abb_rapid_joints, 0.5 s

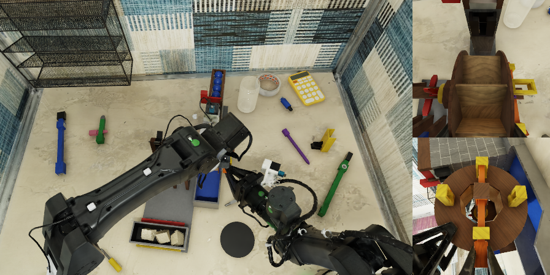R joints 27 84 11 64 -9 98, 308 -115 125, 79 59 -17, -23 3 -97, 13. L joints -54 123 118 -60 -23 -40, 354 -67 164, 53 -7 -85, -16 -99 -1, 58. Camera 19 -46 827, 49 -2 -87, -5 -100 -1
T_ROB_R: MoveAbsJ [27.4,84.0,11.3,63.9,-9.5,98.0], vmax, fine, tool0;
T_ROB_R: g_MoveTo 13.5;
T_ROB_L: MoveAbsJ [-54.3,123.1,117.6,-60.4,-23.2,-39.8], vmax, fine, tool0;
T_ROB_L: g_MoveTo 58.4;

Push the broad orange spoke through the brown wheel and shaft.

T_ROB_R: MoveAbsJ [26.9,84.4,11.3,64.4,-10.3,98.0], vmax, fine, tool0;
T_ROB_R: g_MoveTo 0.0;
T_ROB_L: MoveAbsJ [-54.3,122.7,117.4,-61.1,-22.1,-39.2], vmax, fine, tool0;
T_ROB_L: g_MoveTo 17.0;
